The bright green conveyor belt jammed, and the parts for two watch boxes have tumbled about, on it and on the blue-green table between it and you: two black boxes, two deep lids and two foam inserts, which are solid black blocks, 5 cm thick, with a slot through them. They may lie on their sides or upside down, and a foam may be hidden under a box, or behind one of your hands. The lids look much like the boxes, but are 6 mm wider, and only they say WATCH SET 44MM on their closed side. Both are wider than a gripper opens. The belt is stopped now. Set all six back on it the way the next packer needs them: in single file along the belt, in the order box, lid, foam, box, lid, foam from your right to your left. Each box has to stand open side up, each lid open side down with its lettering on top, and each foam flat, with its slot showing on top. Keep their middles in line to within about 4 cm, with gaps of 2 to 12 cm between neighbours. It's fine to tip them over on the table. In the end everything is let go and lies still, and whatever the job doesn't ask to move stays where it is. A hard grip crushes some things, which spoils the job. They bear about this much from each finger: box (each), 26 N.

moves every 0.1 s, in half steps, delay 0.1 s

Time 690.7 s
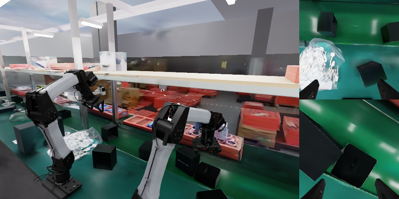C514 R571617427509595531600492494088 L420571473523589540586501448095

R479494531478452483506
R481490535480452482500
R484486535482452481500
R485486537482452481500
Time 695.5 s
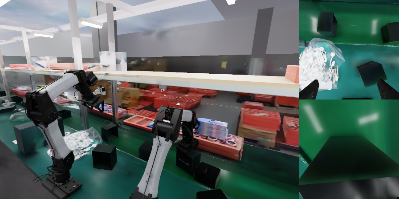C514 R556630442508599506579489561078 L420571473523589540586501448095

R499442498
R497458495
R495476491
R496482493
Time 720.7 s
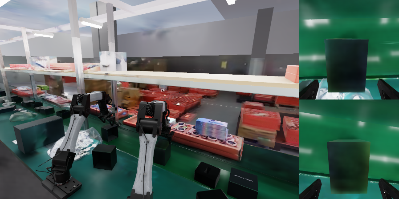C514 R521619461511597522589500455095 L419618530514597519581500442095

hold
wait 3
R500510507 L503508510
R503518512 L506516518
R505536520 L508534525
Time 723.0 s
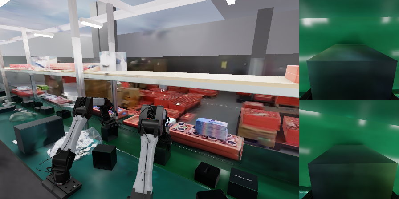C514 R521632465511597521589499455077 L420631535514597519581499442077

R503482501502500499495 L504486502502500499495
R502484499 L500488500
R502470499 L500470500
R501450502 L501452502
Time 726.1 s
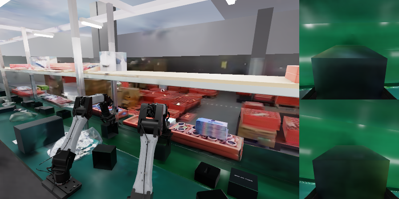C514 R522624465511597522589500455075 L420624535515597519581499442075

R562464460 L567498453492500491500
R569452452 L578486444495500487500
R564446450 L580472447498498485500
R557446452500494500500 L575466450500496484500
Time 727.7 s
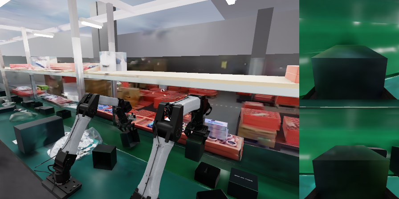C514 R568604436512596526580505441075 L467626502535594502579471445075

R566478465528532504500 L574478449494494482500
R567484467531538505500 L573480447494494482500
R569484471531540505500 L573480447494496482500
R573482475533542504500 L574478449494496482500
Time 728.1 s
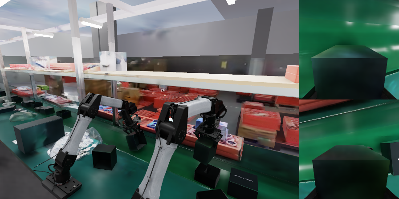C514 R579604427516593533567514427075 L478626494541591498577464447075

R574482476534542503500 L574478449496496481500
R575482474534542503500 L573478447494496482500
R574480472536542502500 L573480447494496482500
R577476473536544502500 L574478449494496482500
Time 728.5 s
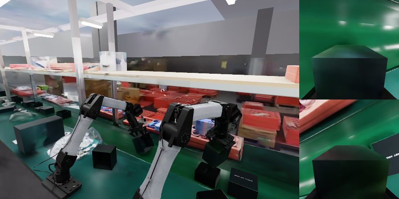C514 R591604419521589539547526416075 L490626486547588495575458449075

R578478474536544502500 L574480449494496482500
R579476476536544502500 L574484449492496484500
R581482475536542502500 L574488449492496484500
R581490472534542503500 L572492450492496484500
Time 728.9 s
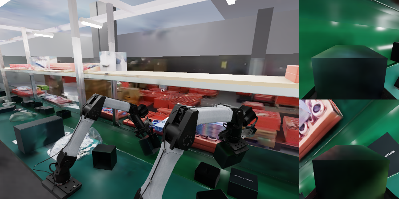C514 R603601412531583546525539411075 L502624478553585493572451451075

R583498471533542504500 L573496451492496484500
R586506472532544507500 L576502452491496485500
R589512473533544508500 L576508452489496486500
R591510473532544507500 L578512451489496486500
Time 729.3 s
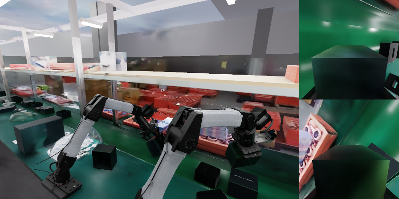C514 R614601404540578548503551414075 L513623469559580490569444454075

R595500471533544504500 L580508455489496486500
R596492470533544501500 L584498457492496484500
R596492470533544501500 L587492458493496481500
R595496469533544501500 L587494458493496481500
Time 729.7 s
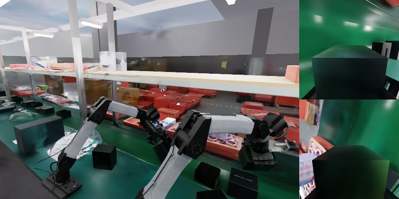C514 R626601397548574547481561424075 L524624461563577486566438457075

R589508470532540502500 L585496456492496484500
R585516470529536501500 L585498456492496484500
R578530474523530500500 L580500459492496484500
R571540479521524499500 L577502461492496484500
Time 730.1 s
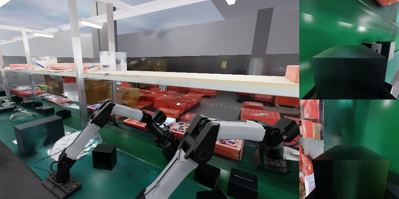C514 R637604391556570545464569437075 L536624452567572484563433461075

R563554485515516498500 L566512470494496485500
R557564487511512496500 L558518477496496486500
R550570491508506493500 L542530484497498488500
R545572494507502491500 L534536491498498489500
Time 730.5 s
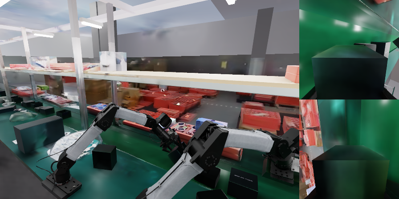C514 R644613387558569543458571444075 L544627447570569482560429464075

R534560498505500492500 L525528499501498490500
R529562501503498493500 L516520500501500495500
R524558502503498493500 L511514498
R523554503503498493500 L508512498
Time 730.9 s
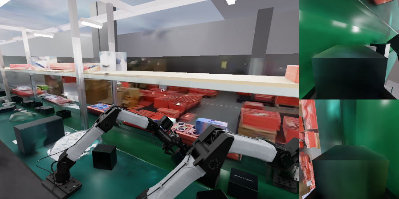C514 R647620386559568543458572444075 L546629447572567482559427465075

R520550502 L508512498
R517546501 L508510498
R515542502 L508508498
R514542503 L505508497
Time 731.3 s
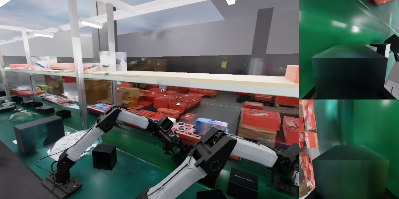C514 R647624386560567544459572445075 L547630447572567482558427464075

R514542503 L502508496
R511544503 L501506497
R511546503 L499506498
R510542501 L496506498
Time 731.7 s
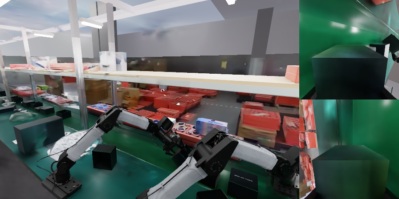C514 R648627386560567544459573445075 L547630447573566482557426464075

R511536503 L497506499
R509530504 L497506499
R509526504 L497506499
R508526502 L497506499
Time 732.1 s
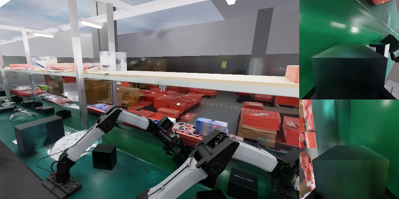C514 R648628386560567544459573445075 L547630447573566482557426464075

R507528503 L497506499
R505526501 L497506499
R503516501 L497506499
R503506501 L497506499
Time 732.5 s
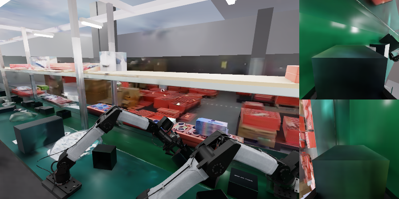C514 R649631386560566545460574445075 L547630447573566482557426464075

R501506502 L497506499
R499506503 L497506499
R498504501 L497504499
R498504501 L497504499
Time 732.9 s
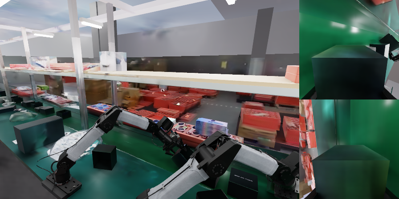C514 R649631386561566545461574445075 L547630447573566482557426464075

R498504501 L497506499
R498504501 L497506499
R498504501 L497506499
R498504501 L499504498
R498504501 L499504498
R498504501 L497504499
R500504500 L497504499
R499504498 L497504499
R499504498 L497504499
R499504498 L497504499
R500504500 L497504499
R500504500 L497504499
L497504499
R495508496499500503520 L494510501500500500520
R492512491499500503520 L490514503500500500520
R487514487501500502512 L488514507499498498511
R486502485 L496494516502498492500
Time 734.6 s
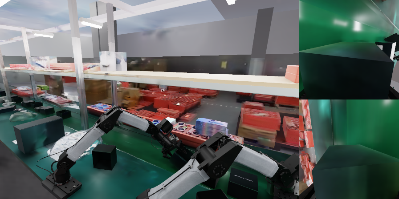C514 R648636386558568544459572444094 L544638446569570481562430465094

R489496481501502495500 L500480523503498486500
R492484479504502491500 L503474528506498483500
R495478480504500488500 L501472530505498481500
R493478476504500488500 L494480534506498483500
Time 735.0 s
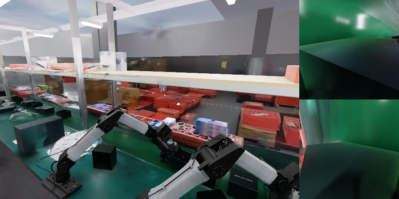C514 R645642384557568546458572445094 L542641445569569479561429464094

R485484472501502490500 L486484534506496487500
R481492467499504494500 L478490537504496491500
R476488461497506499500 L470488539504494495500
R473486458498506504500 L464484540503492498500
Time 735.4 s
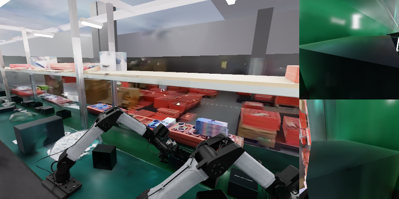C514 R644641383560563548465576445094 L541641445573564477554425462094

R465480453497508507500 L455476546504490502500
R459472455497508507500 L448468545502488503500
R447460450497506507500 L434454546502490503500
R440446447497506507500 L426442544504492502500
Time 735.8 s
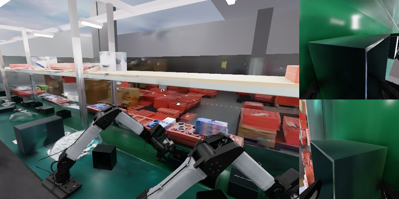C514 R639641378560565547462575445094 L534641448572565478556426463094

R432436452493502504500 L423426539508498502500
R426428458489496502500 L426410532512504497500
R419432469482490501500 L434394523519514496500
R413436480478484502500 L439382515524524493500
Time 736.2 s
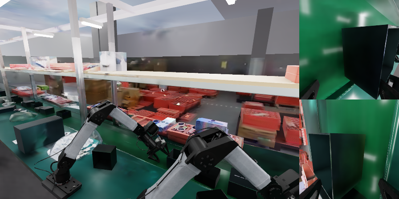C514 R628637371556569545460570441094 L520639451566572479562432461094

R411438488473480502500 L441378510527530491500
R410436491470476501500 L435384504526532494500
R409436492469476500500 L429392503526532496500
R406440491469476500500 L426400500526532496500
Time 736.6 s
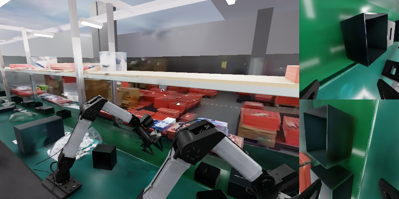C514 R615633369549577541465560428094 L510628451561576477556438445094

R403446493469474502488 L423406500527534498500
R403448497469474502488 L421410501527534498500
R401450501467474503493 L416418499527532498500
R397452499467474503500 L415426502528532497500
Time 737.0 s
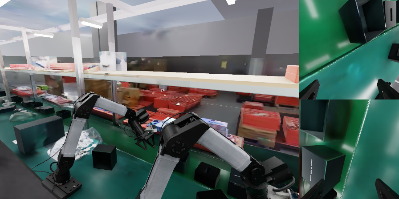C514 R602629368542584535474548416083 L498621449553581474547446430094

R397452496467474503500 L410434502530532499500
R397454492467474503500 L410442502530532499500
R399456491467476503500 L408450502530532499500
R396458490468476505500 L405456501531530500500
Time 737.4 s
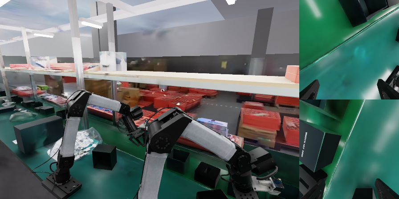C514 R588625368536590526486533407082 L485618448546585475536456418094

R396460490468476505500 L405460501531530500500
R393462489468476505500 L408460502532532499500
R392464487466476506500 L409462503531532498500
R391464486466478506500 L409464503530532499500
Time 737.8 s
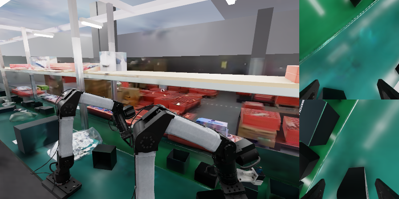C514 R574621368530594517499519402082 L470617446538590477523467408094

R393464485466478506500 L409466503531532500500
R393466480466480506500 L409466503531532500500
R419474481475488505500 L407468500531532500500
R447482481483496503500 L407470500531532500500
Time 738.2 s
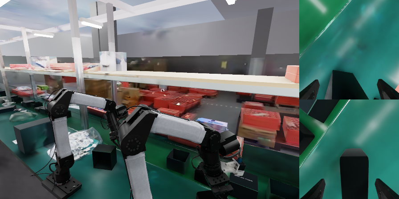C514 R561617368526596507512504401082 L456616446532593482508478403094

R470488481492502502500 L413472498529530501500
R478488487 L424472501526526501500
R480488491 L436474501523522500500
R483486491 L457476502520514498500
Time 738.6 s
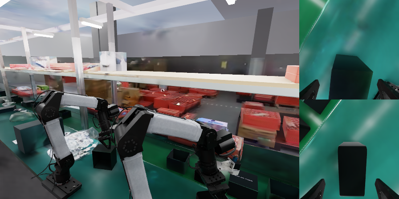C514 R559617367524597504512501401082 L444615445526596487494488401094

R484488493 L466478502517512497500
R491490496 L470478504514508496500
R495496499 L470476504514506496500
L472476503513504495500
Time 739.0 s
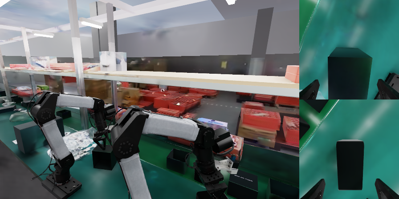C514 R558616366525597503512500401082 L439615445524597490487492401094

L476476503513504495500
L476478503511504496500
L478478502511502496500
L478478502511502496500
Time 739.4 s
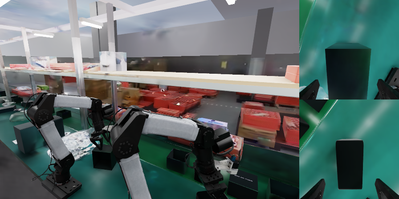C514 R557616366525597503511501401082 L436615444523597491483495402094

L485478502510500494500
L490476503510498494500
L493478504508496493500
L495478503508494493500
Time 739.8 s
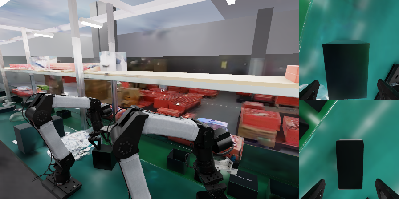C514 R557616366525597503511501401082 L434615444522597492480497402094

L495478503508494493500
L498478504508494493500
L498482504506494494500
L499488503
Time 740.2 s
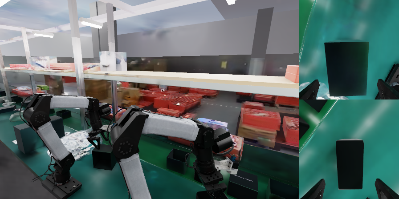C514 R557616366525597503511501401082 L434613444524597495481500402094

L501494502
L504496502
L504496502
L504496502
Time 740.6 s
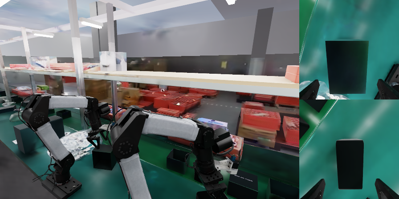C514 R557616366525597503511501401082 L433613444524597495482500402094

L504496502
L504496502
L504496502
L504496502
L504496502
L503498501
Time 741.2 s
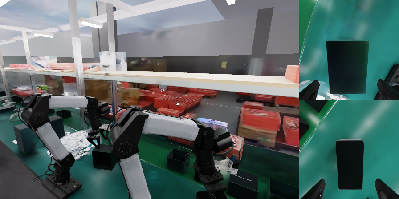C514 R557616366525597503511501401082 L434612445524597496483500401094

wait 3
L507512503
L511524507
L518546510
L521566508
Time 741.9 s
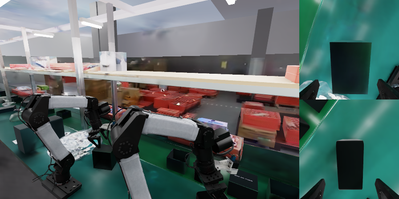C514 R558616366525597503511501401082 L435613446526597498483502401094

L524580502
L525576503
L519554505
L507532500
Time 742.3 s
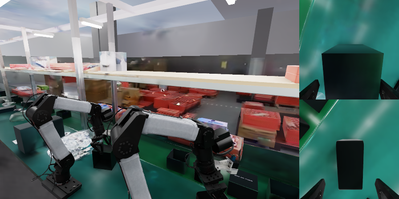C514 R558616366525597503511501401082 L438623446525597495483500401094

L496518493
L490514487
L489512486
L491510489499502503477
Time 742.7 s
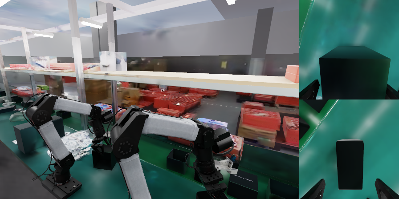C514 R558616366525597503511501401082 L438624446526596497483502401094

L492512491498502504477
L492512491498502504488
L492512491
L492502491
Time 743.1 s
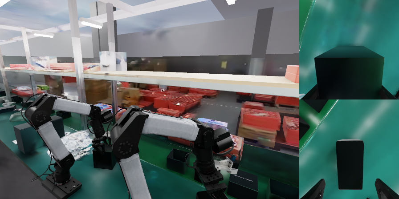C514 R558616366525597503511501401082 L438624446527596497483502401075

L492494491
L492474491496500505506
L493456492
L497458495
L499472498
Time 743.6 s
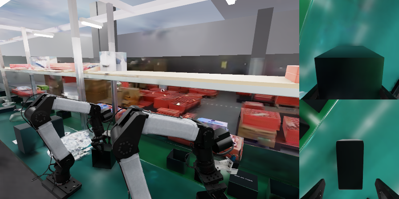C514 R558616366525597503511501401082 L437620445526597496483501401075

L495488496
L496494498
L500492500
L501492502
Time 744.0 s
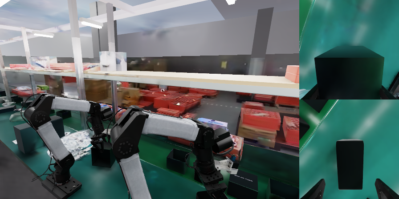C514 R558616366525597503511501401082 L437619444525597495483499401075

L501492502
L500494504
L499496503
hold
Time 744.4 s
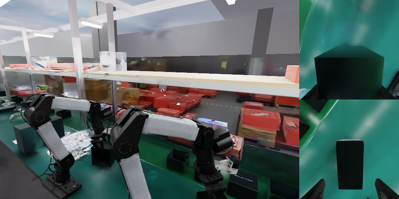C514 R558616366525597503511501401082 L437618444525597495483499401075

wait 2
R508514502500498500500 L524492490
R515530505500496500500 L549482480502502499500
R523548507 L570478477505502497500
R530556508 L574482484505498497500
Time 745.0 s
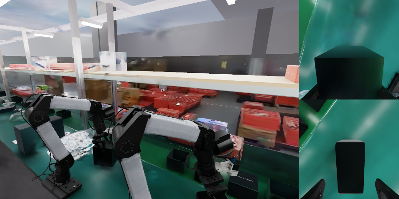C514 R558620366523597503512500401082 L443615441526597497479502402075

R535558507 L572492496510496497500
R536558506500498493500 L575498509514498496500
R525540503500498493500 L582498523523500491500
R515522498502498492500 L588500534528502488500
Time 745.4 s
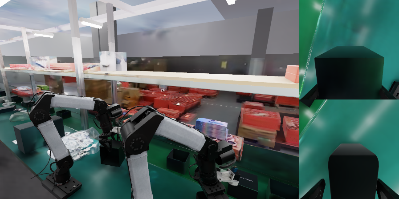C514 R561631367522598502512500401082 L454613439526596500476507403075

R508504498502500492500 L591500543533504485500
R502498496500500493500 L595500550536508483500
R502490496501500495462 L600500554540510481500
R502488496501500495462 L603498555541510478500
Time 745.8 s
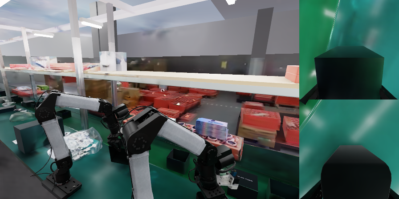C514 R561633367522597503513500401064 L466614442532594513472522406075

R503486498501500495481 L605496554541512478500
R503488498 L606492556542514477500
R505488497 L608490556545514478500
R503486498 L610488555545516478500
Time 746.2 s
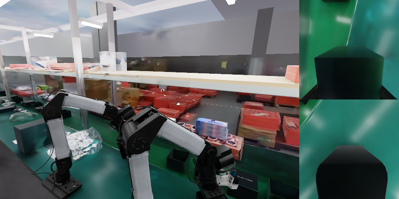C514 R561633367523597503513500401048 L478615448539588525468539414075

R503480498501500495507 L608488556544516476500
R502474499 L606488560544514476500
R501462497 L599492564544514476500
R499448498 L598494567542514477500
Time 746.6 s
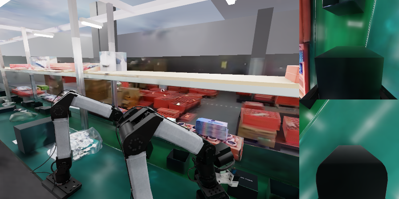C514 R561630367525597503513500401048 L491616454547580536464555424075

R503454501 L594498572541514475500
R500470500 L589502575539514476500
R496490498 L583506576539514476500
R495496496 L569506577535510477500
